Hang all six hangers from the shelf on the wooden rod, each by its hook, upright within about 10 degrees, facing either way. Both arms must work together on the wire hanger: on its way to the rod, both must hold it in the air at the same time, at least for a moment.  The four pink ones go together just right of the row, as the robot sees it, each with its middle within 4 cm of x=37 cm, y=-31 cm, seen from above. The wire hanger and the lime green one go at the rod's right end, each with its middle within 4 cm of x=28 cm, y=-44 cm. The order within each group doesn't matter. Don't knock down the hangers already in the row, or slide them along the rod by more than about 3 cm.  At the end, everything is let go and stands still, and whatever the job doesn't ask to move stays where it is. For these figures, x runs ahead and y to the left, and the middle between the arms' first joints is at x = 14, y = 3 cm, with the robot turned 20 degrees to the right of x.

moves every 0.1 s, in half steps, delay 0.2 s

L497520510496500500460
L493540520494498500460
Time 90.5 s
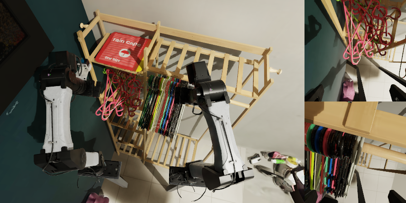C559 R542651346503588548600501493095 L432653356507589546599499489095

L490566533490496503460
L486578543490496503465
L488558539494496502474
L486556539496494504491
L486560539498494504500
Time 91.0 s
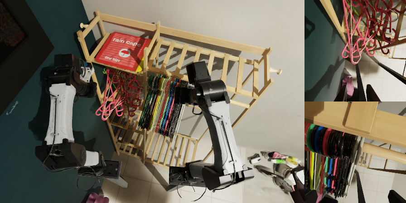C559 R542651346503588548600501493095 L431664358507592538599497489025

L488558533498494504500
L488566535496496504500
L488568537498496504500
L490560533498496504500
L492566532498496506500
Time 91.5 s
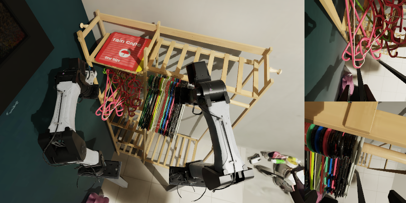C559 R542651346503588548600501493095 L430676363505594534600498491021

L494568536500498506500
L496560532502498506500
L498564540504500506500
L501564550510502507500
L502556546510502505500
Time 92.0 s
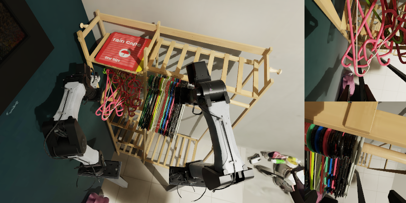C559 R542651346503588548600501493095 L429690367503595530600499492020

L507554556514504507500
L508550568521504509500
L509542564520504507500
L512540571523506509500
L514534583528506508500
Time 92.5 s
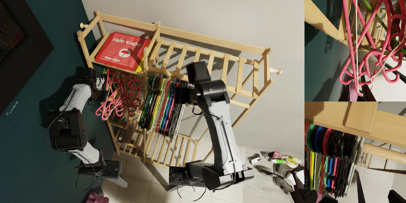C559 R542651346503588548600501493095 L430702375501594534599503489020

L514528575526506509500
L516524581530506508500
L515516591535506510500
L514508583532506508500
L511504590537504510500
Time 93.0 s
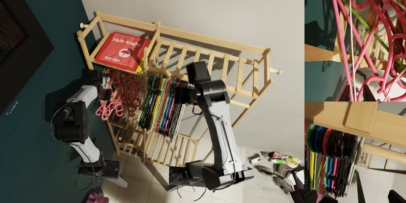C559 R542651346503588548600501493095 L433710386500589546599508485020

L507496590539502510500
L505494586537502510500
L494496574533500510500
L485494565529498510500
L481494557527496511500
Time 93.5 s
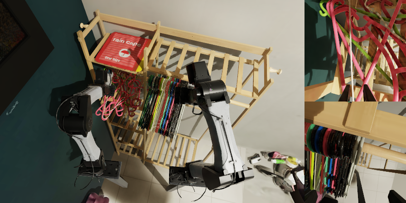C559 R542651346503588548600501493095 L435713401498579561598514485020

L481494549523494509500
L484494539518496507500
L490498529514496507500
L493504520510498505500
L493512516508498506500
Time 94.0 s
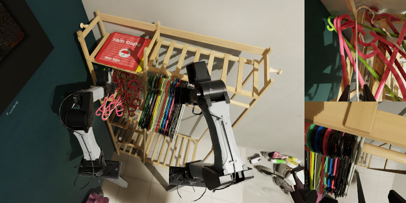C559 R542651346503588548600501493095 L434713408494572569597519488020

L493518510506498504500
L494522506
L494516506
L494508508
L494502508
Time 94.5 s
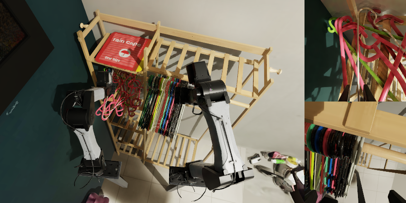C559 R542651346503588548600501493095 L433716409493570571597520489020

L496502506
L496504506
L496504506
L494504504
L494504504
L496504504
L496504504
L496504504
L494504504
L496504504
L496504504
L496504504
L494504504
L494504504
L496506504
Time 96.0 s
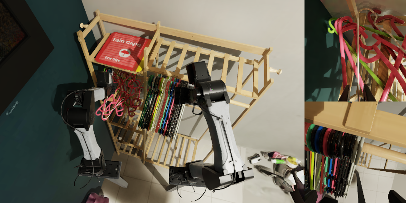C559 R542651346503588548600501493095 L433716410493569572597520490020

L498506502
L498506502
L496504502
L496504502
L496504502
L498504502
L498504502
L498504502
L498510508504502502500
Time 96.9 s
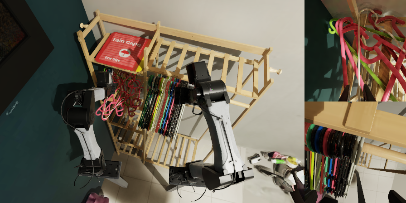C559 R542651346503588548600501493095 L433716410493569572597521490020

L501514516506502502500
L503514514
L503512510
L500508508
L500510506
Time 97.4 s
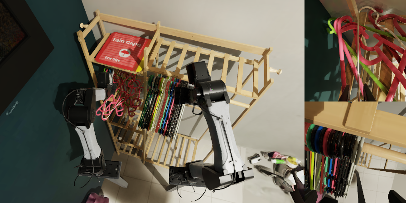C559 R542651346503588548600501493095 L433718411492568573597522490020

L500514504
L502516502
L500516502
L500510502
L500506502
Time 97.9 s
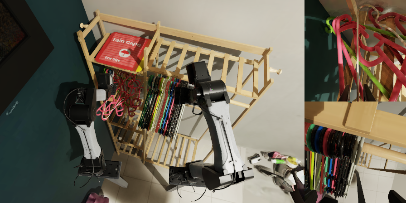C559 R542651346503588548600501493095 L433721412492567574597522490020

hold
hold
hold
hold
L500502500500500500480
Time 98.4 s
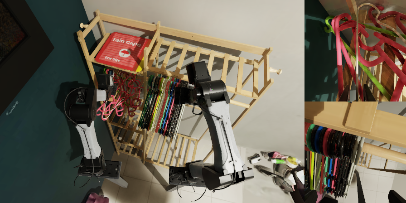C559 R542651346503588548600501493095 L433721412492567574597522490020

L500502500500500500480
L500502500500500500494
hold
hold
hold
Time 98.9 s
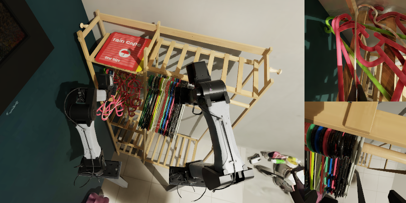C559 R542651346503588548600501493095 L433721412492567574597522490004

L504486498
L506470496
L515452485
L525434479
L535426474
L537428474
L529446474
L521462475
L511472481
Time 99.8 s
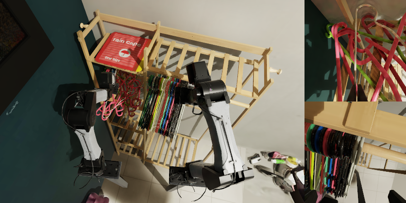C559 R542651346503588548600501493095 L438713409493566574597523488004

L505474488
L502474494
L502472496
L504472498
L504470498506498498497
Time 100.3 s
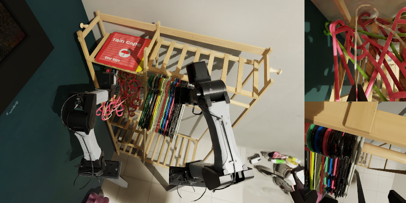C559 R542651346503588548600501493095 L440713407492568573597523489004

L504470498506498498497
L504470498506498498497
L504468500506498498497
L504466502506498496497
L504470502506498498497
L504478500
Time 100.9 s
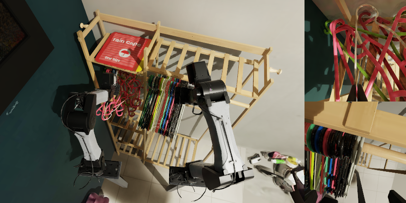C559 R542651346503588548600501493095 L439712406492568573597523489004

L504482500
L504482500
L504482500
L504482500
L504482500
L502482500
L502482500
L502484500
L502488500
L502488500
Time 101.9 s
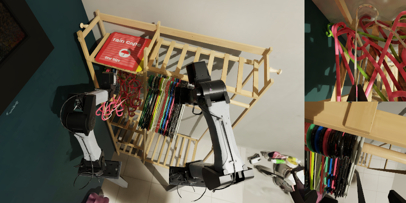C559 R542651346503588548600501493095 L440711407492567574597523490004

L502490500
L502490500
L502492500
L502492500
R482496499500492506460 L485490481494498496497
R464490498501484512460 L470492462486494493497
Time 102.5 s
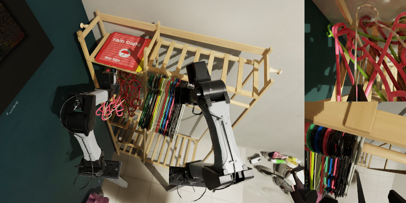C559 R542651346503588548600501493095 L440710407492567574597523490004

R442484495499474518469 L457486440479490489497
R428476494501468522489 L450484427475488485497
R436474493501472520494 L460494432475490485497
R435472487501470522500 L472496423473492481497
R433470484501468522500 L479498415471492480497
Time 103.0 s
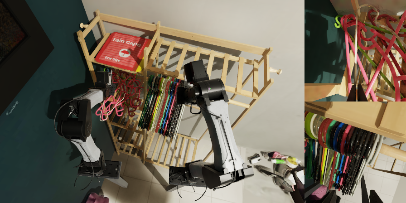C559 R535650346492588547600508503045 L433706399490572569598520494004

R435472483501470520500 L484496419473494479497
R433470480501468522500 L491488414473492479497
R431468476501466524500 L501488408471492476497
R437468477501470522500 L505490414473492477497
R434464471499468524500 L511484411473488475497
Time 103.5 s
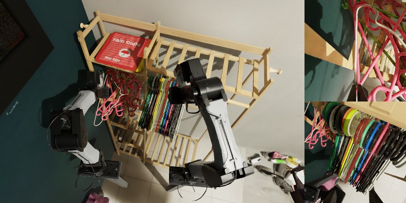C559 R524646344473586544596520519045 L428701386493580559599510499004

R430464468499466524500 L515480409475486475497
R436466469499470524500 L518480417477486477497
R436466461497468524500 L522472419479482477497
R436462457495468526500 L530470416477480475497
R440464459495470524500 L530472426479482477497
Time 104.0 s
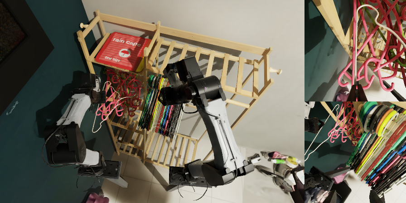C559 R512641339455582536588533535045 L430696371498587549600500506004

R439464451491470526500 L538466428481482477497
R439466445487470527500 L548468425479482477497
R443468447487474525500 L546472431481484479497
R447472441481478525500 L548474427479484479497
R451478437473482523500 L552478423475484479497
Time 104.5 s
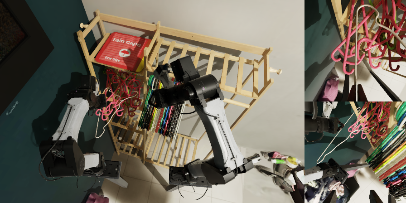C559 R502637332439576524576546546045 L435691358502591540598490517004

R457480440473486521500 L550480427477488481497
R465488442467492516500 L552480425475486481497
R471496443463498512500 L552480421473484481497
R477500449464502508500 L548480427475486483497
R481508451460506504500 L548480421473484483497
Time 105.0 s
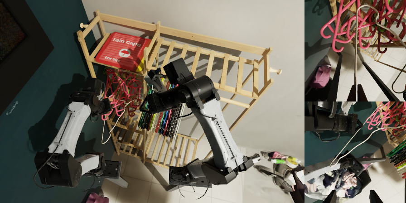C559 R494634323430571508566560545045 L445687347508595531595484525004

R485514453458508500500 L548482415469482484497
R490514456462508500500 L542484422471482484497
R492516458462512498500 L538486416465480486497
R494516460464514496500 L533488414463480490497
R496512462468514496500 L532490416464482492497
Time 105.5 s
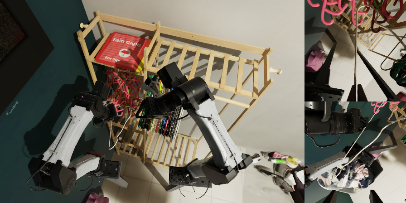C559 R491637316430572496568568529045 L454684334514597520592480534004

R498502468478510499500 L521492437472484494497
R497500476480512501500 L511494443474484497497
R495502480482512501500 L507494448474486499497
R491502482484512501500 L509496447474490499497
R489500487486510503500 L507494452476490499497
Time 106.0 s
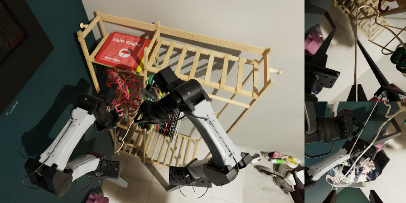C559 R490641312433573489572568512045 L459683324516598507588482544004

R489496491490510505500 L506494458478492499497
R492496492492508504500 L504494460480494501497
R492496492494508504500 L502494462480494501497
R492496492494508504500 L502494462480494501497
R492496492494508502500 L500496462480494501497
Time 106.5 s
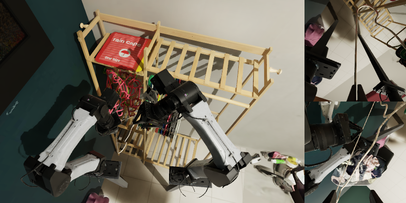C559 R489643311433573487574567501045 L460683319516599500586486549004

R494494494496506504500 L500496466482496501497
R496492494 L498496470484496501497
R498494496 L499496474486498501497
R498492494 L499496478488498501497
R498490494 L499496478488500501497
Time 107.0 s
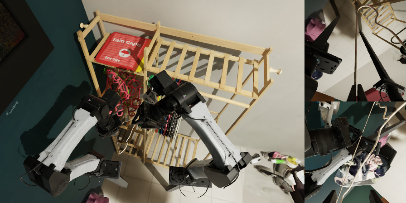C559 R488644311433573487574567495045 L461683316516599496585489551004

R500490494 L499496480488500501497
R500490494 L499496480488500501497
R500490494 L497496480488500501497
R500490494 L497496480490500501497
R500490494 L497496480490500501497
R500492494 L497496480488500501497
R498494494 L497496480488500503497
R498496496 L497496480488500503497
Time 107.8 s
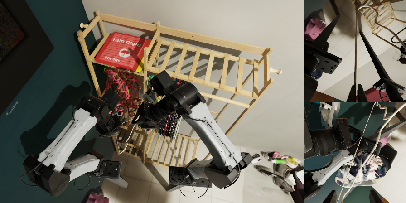C559 R488644311432573488574568495045 L461683316516599496585488552004

L497496480488500503497
L497496480488500501497
L497496482488500501497
L499496484490500501497
L499496488492500500497
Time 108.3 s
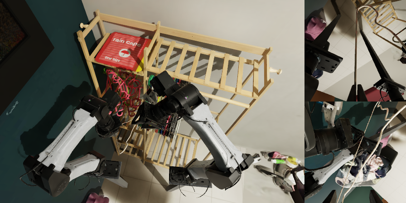C559 R488643311432572488573568496045 L461683315515599495585489552004

L499496490494500500497
L499496490494500500497
L499496490494500500497
L499496490494500500497
L499496490494500500497
L500496492494500500497
L502496494
L502498496
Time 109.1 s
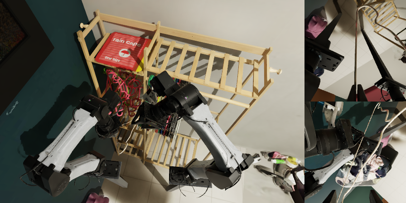C559 R487643310432572488573568496045 L460683314515599493585491552004

hold
hold
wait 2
R494510498492508498500
R490518497486514497500
R484530493476524497500
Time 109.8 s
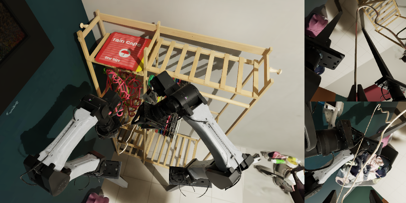C559 R487643310431572488573569495045 L460683313515598491585492552004

R480532495472532498500
R478530495470536498500
R478522501472536498500
R480518505476532497500
R484514507480530497500
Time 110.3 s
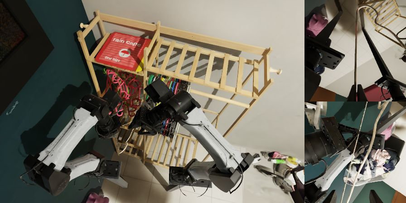C559 R484650307432571484573564474045 L461683313515598491585492552004

R488512507484526499500
R490512505488522499500
R492510506490520499500
R492510504490518497486
R492510506490518497486
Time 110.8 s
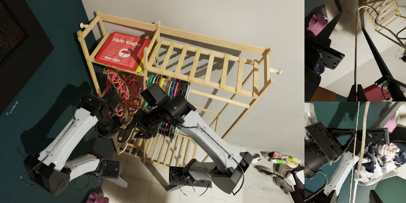C559 R480653307431570483569558455045 L461683313515598491585492552004

R494510506494516498492
R498506506498512498500
R502502508500508498500
R504498508504506498500
R504500508504504498500
